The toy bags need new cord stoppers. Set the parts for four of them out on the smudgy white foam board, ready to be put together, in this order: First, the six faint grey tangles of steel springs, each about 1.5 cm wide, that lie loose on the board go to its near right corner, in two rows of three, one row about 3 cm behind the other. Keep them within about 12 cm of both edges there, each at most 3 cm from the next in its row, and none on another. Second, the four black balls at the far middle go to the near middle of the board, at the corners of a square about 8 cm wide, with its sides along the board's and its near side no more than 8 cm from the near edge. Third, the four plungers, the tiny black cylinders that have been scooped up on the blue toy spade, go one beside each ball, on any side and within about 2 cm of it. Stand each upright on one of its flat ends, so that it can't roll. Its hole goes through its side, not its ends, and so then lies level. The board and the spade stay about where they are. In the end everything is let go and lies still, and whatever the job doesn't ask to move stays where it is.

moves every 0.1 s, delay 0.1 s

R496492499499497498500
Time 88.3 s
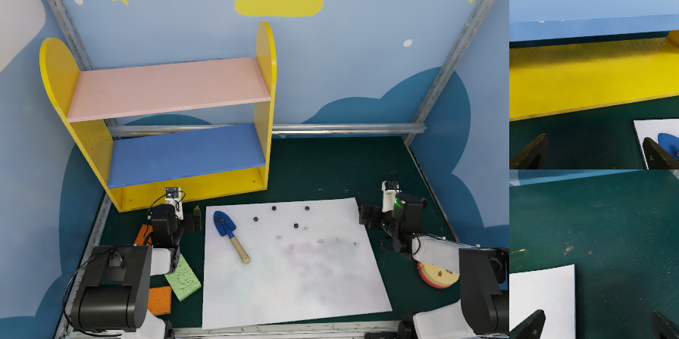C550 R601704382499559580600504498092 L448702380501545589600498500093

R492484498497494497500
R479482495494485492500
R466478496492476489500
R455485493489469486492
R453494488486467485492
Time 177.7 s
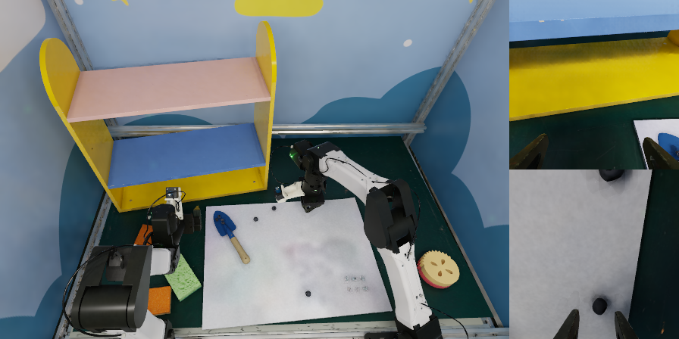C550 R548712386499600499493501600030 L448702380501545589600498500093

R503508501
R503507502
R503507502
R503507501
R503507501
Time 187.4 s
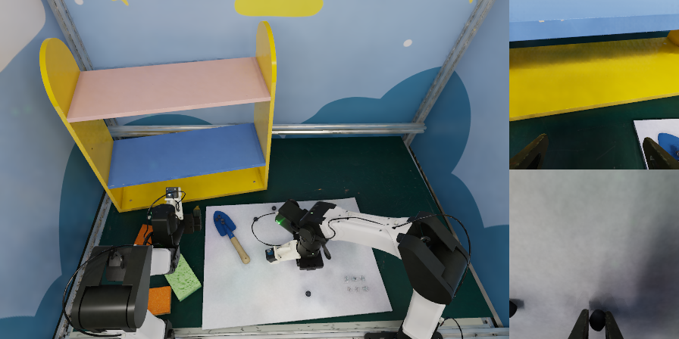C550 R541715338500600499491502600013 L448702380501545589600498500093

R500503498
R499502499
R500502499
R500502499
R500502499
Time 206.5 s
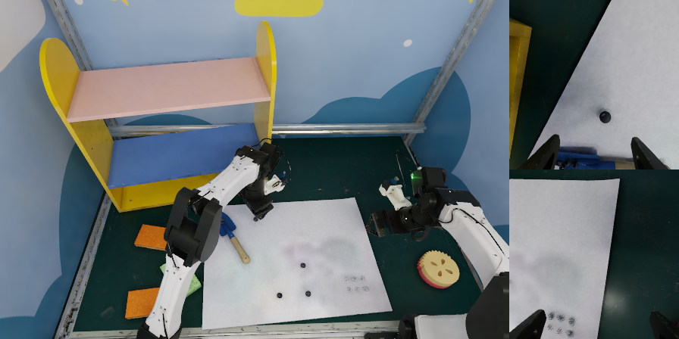C550 R597690357478593529596516522091 L506705380503600505556502417070

R517499508500493503500 L493516487493499505500
R508502504500494503500 L493513488494499505500
R503504502500495502500 L493511488494499505500
R499501501500496502500 L493511487494499505500
R499501501500497502500 L492511486493499505500
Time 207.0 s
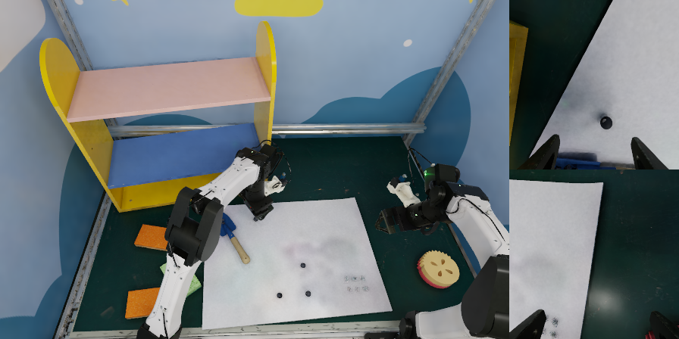C550 R603691360477593528595516525091 L506707380504600505556502417070

R499501500499497503500 L492511486493499505500
R499501500499498503500 L492511486493499505500
R498501499499498503500 L492511486493499505500
R498500499499498502500 L492511486493499505500
R498500499499498502500 L493510486493499505500
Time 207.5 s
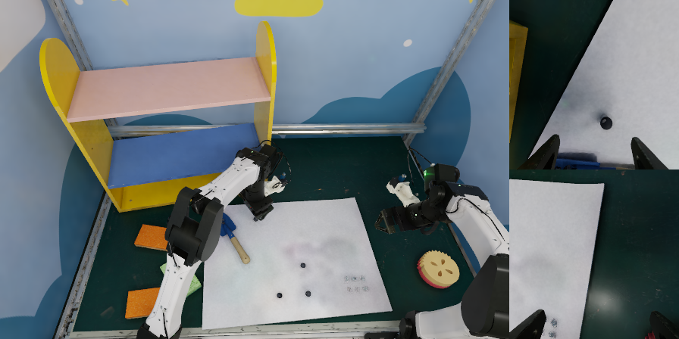C550 R603692360476593528595516526091 L506707380503600505556502417070

R499500499499498502500 L494508489495500504500
R499500499499498502500 L496504493497500503500
R499500499499498502500 L497500495
R499500499499498502500 L498499496
R499500499499498502500 L498499496
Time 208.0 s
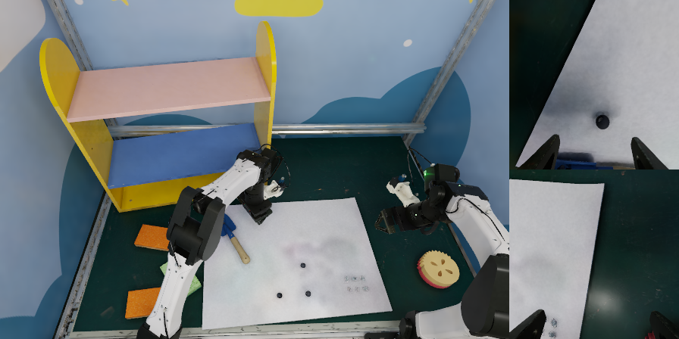C550 R603692360476593528595516526091 L504709378500600501557500418070

R499500499499498502500 L499499496
L499499497
L499499497
L498499497
R501498500 L499499497
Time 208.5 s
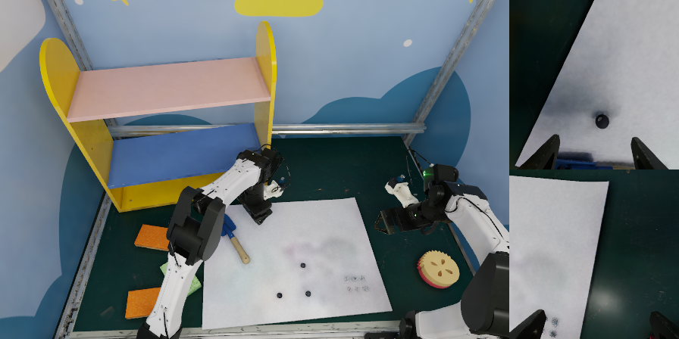C550 R602692360474593527594518528091 L504709377500600500557500418070

R501498501 L499499497
L499500497
L499499497
L499499497
L500502497499500501460
L501505498499500501460
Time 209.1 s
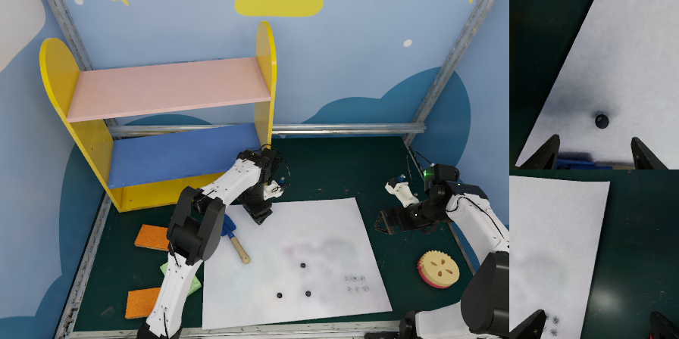C550 R602692360474593527594518528091 L504709377500600500557500418060

L502507498499500501479
L503509498
L504509499
L504508500
L504507500
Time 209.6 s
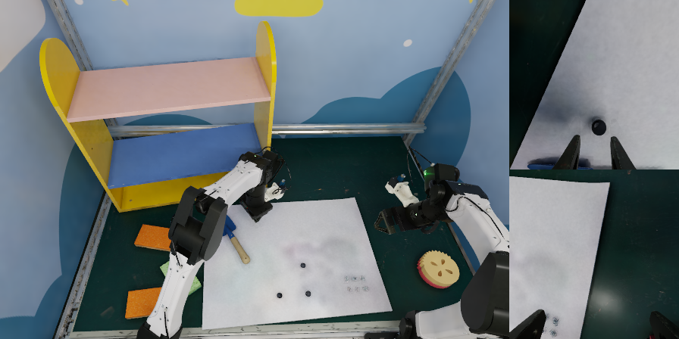C550 R602692360474593527594518529091 L505712377499600499557500418030

L503507500
L503506500
L503506501
L503506501
L503506501
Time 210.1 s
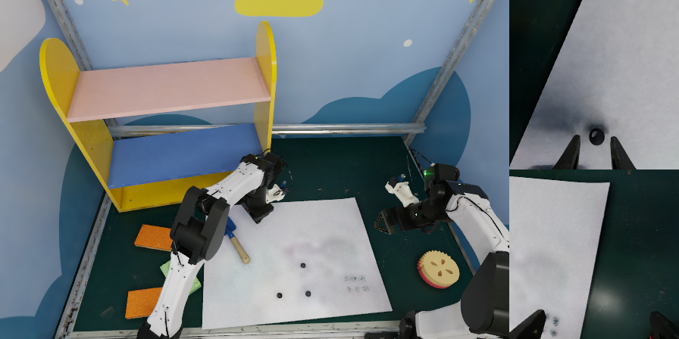C550 R602692360474593527594518529091 L506714377499600499557500418030

L502504500
L502503500
L501502500
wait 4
L501501500500501501495
L501501499500501501495
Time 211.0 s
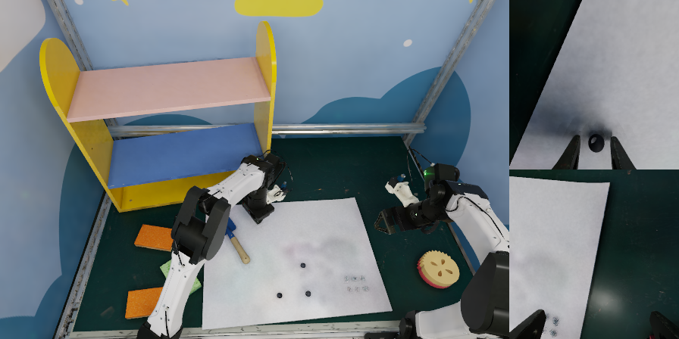C550 R602692360474593527594518529091 L506715377499600499557500418029

L500500500500500500492
L500499501500500500492
L500498501500500500492
L500498501500500500492
L500498501501500500493
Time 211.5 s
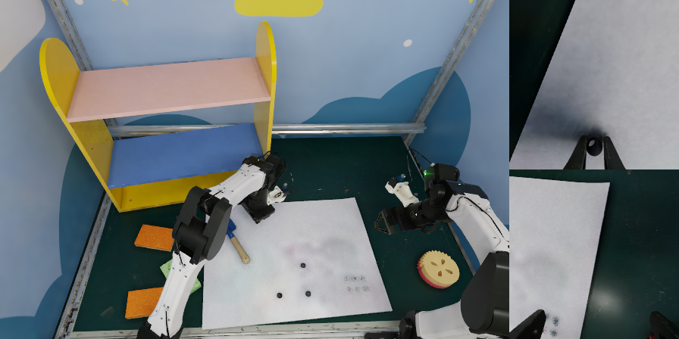C550 R602692360474593527594518529091 L507716377499600499557500418015

L500498501500500500494
L500498501500500500495
L500498500500500500495
L500488500500500500506
L500478500
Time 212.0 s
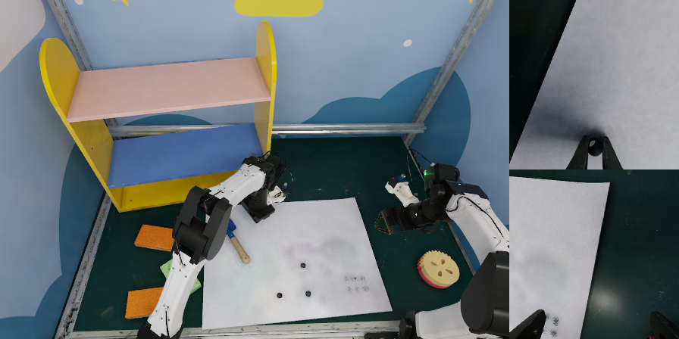C550 R602692360474593527594518529091 L507716377499600499557500418013

L504468487
L507460475
L511462455
L513460443
L513464439503499498500
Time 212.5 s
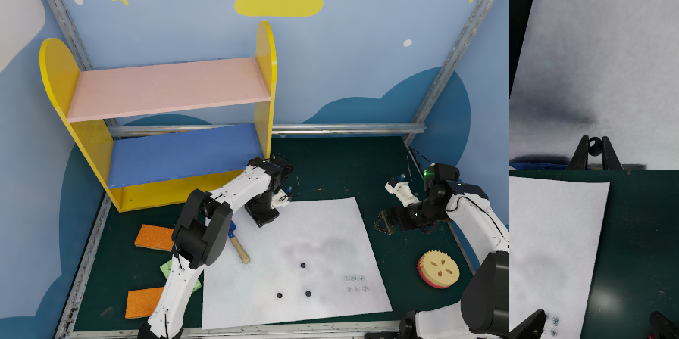C550 R602692360474593527594518529091 L509710368497600497556499417013

L515471442504498497500
L515479446504497496500
L516484449504496496500
L516492459504496496500
L516497468504495496500
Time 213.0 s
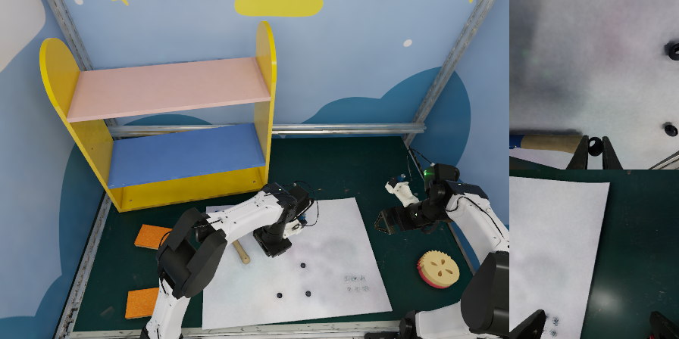C550 R602692360474593527594518528091 L515705342495600497553500415013

L513504485504495496500
L510508497503496495500
L509506505503497495500
L508506506503498496500
L506503505502498497500
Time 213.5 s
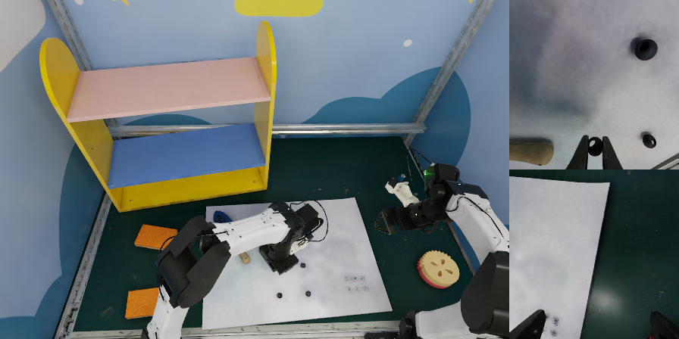C550 R602692360474593527594518528091 L519710335497600499555501417013

L503502504
L501500502
L500499502
L500499502
L500499501
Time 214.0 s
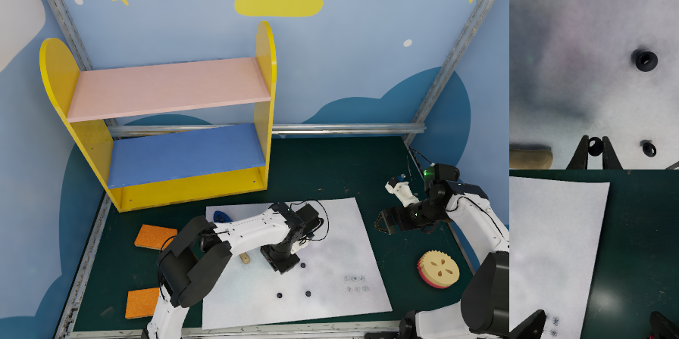C550 R602692360474593527594518528091 L520711336498600500556501417013

L499499501
L499499501
L499498501
L499498501
L499498501
L499498501
L499498501
L500501501
L500503501
L501505501
L501506501
L502506501
L502506501
L502505501
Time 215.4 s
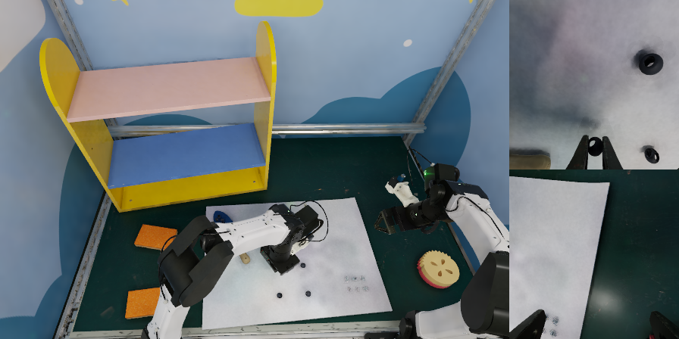C550 R602692360474593527594518528091 L521712336498600500557501418013

L502505500
L501505500
L501504500
L501503500
L502502500
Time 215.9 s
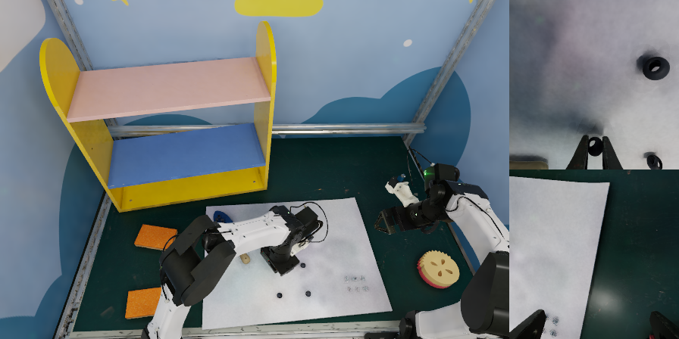C550 R602692360474593527594518528091 L521714336498600500557501418013

hold
hold
hold
hold
L501500500500500500514
L500500500500500500507
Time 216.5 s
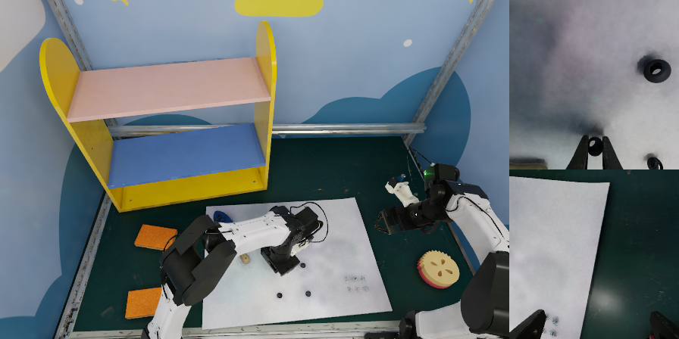C550 R602692360474593527594518528091 L521714336499600500557501418016

hold
hold
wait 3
L503490501
L506480503
L506469506504493499500
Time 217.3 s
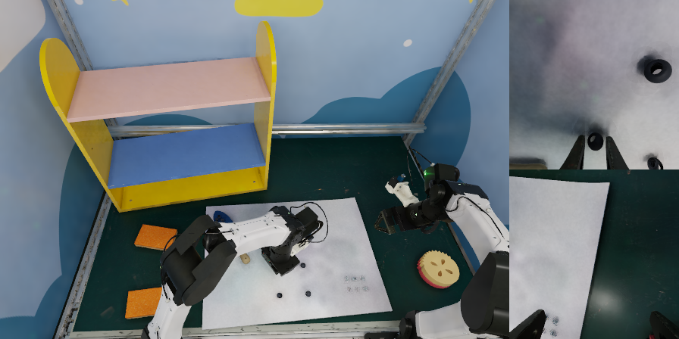C550 R602692360474593527594518528091 L521714336498600500557501418021

L506462510508486499500
L495465512512477499500
L487464517516470499500
L480466522520466498500
L475471524521463498500
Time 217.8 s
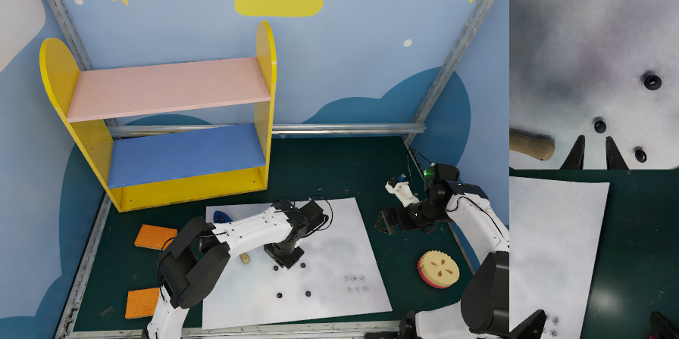C550 R602692360474593527594518528091 L522706339498600509573508432021

L471479525522462498504
L472482528523462497500
L471483529524462497500
L471482532525461496500
L470482533525461496500
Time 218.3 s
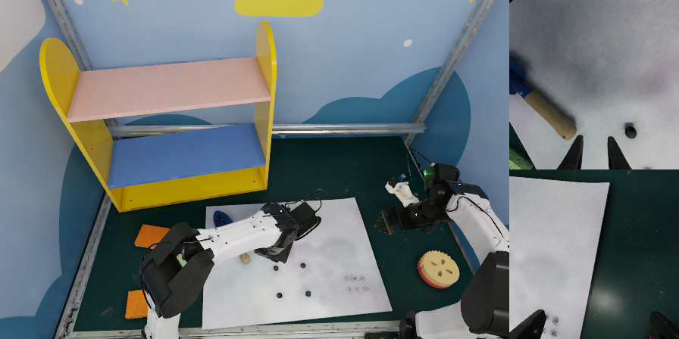C550 R602692360474593527594518528091 L512702345488595528593521471024

L469482532526461496500
L468481531526461496506
L467481530526461497506
L466481530526461497505
L465483529526461498500
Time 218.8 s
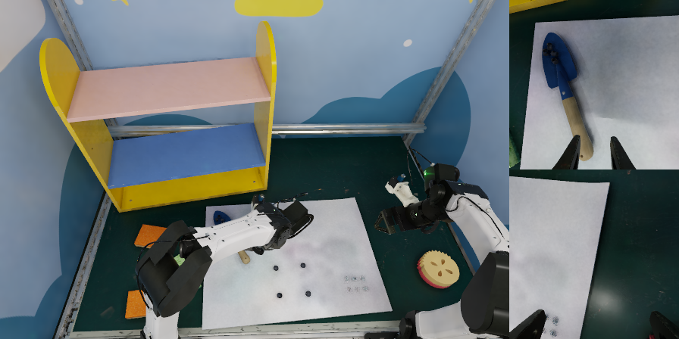C550 R602692360474593527594518528091 L502700353473586543596520520030

L464486527525461499500
L463488526523461501500
L462488527522464501500
L461487529520468501500
L462494527515478502500
